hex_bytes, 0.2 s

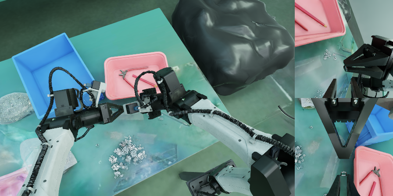R -51 604 219, -79 61 8, -21 -40 89, 11. L -98 591 204, 81 44 38, 54 -81 -23, 23. Camera 749, 0 92 38, 100 0 0

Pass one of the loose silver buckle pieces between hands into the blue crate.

801804803800800800E9F8058198537FC7F6801C4F
